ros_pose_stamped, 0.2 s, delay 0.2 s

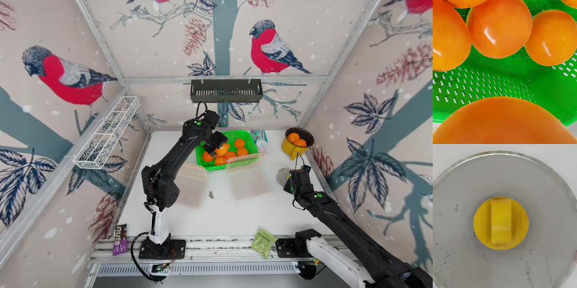R 257 -335 105, 60 -34 -72, -49 -87 0, 44. L 412 37 214, 24 -43 -87, 55 -68 48, 71. Camera -50 58 804, 64 0 -77, -1 -100 -1
right_pose: {position: {x: 0.2571, y: -0.3350, z: 0.1052}, orientation: {x: 0.898, y: -0.235, z: 0.360, w: 0.096}}
right_gripper: {position: 0.0439}
left_pose: {position: {x: 0.4117, y: 0.0366, z: 0.2138}, orientation: {x: 0.915, y: 0.315, z: 0.044, w: 0.250}}
left_gripper: {position: 0.0710}

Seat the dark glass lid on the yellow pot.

right_pose: {position: {x: 0.3099, y: -0.3637, z: 0.0742}, orientation: {x: 0.897, y: -0.230, z: 0.366, w: 0.095}}
right_gripper: {position: 0.0434}
left_pose: {position: {x: 0.4187, y: 0.0400, z: 0.2111}, orientation: {x: 0.962, y: 0.106, z: 0.098, w: 0.233}}
left_gripper: {position: 0.0644}
